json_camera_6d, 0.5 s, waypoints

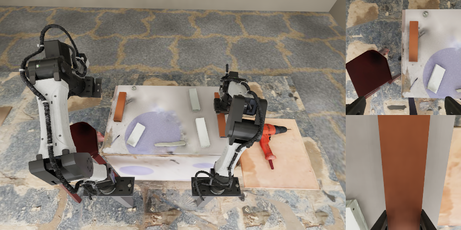R 245 -11 961, -2 44 90, 100 3 1, 36. L -318 -89 706, -3 8 100, 100 1 3, 94. Camera 1007, 2 -55 -84
{"right": {"position": [0.245, -0.011, 0.961], "rotation": [0.028, -0.896, 0.443, 0.999, 0.033, 0.005], "gripper": 0.036}, "left": {"position": [-0.318, -0.089, 0.706], "rotation": [0.012, -0.997, 0.083, 1.000, 0.014, 0.025], "gripper": 0.094}}

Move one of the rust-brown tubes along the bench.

{"right": {"position": [0.044, -0.040, 0.944], "rotation": [0.030, -0.905, 0.425, 0.999, 0.033, 0.000], "gripper": 0.000}, "left": {"position": [-0.318, -0.089, 0.706], "rotation": [0.012, -0.997, 0.082, 1.000, 0.014, 0.025], "gripper": 0.094}}
